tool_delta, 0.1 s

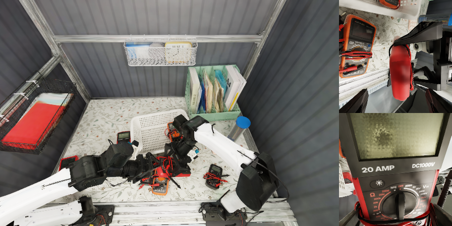R 1 628 214, -52 74 -42, 41 -21 -89, 87. L -71 588 186, 72 66 19, 64 -75 19, 80. Camera 798, 0 77 63, 100 0 0

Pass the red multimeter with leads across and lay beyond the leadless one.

R500500500500500500460 L504504536500502500499
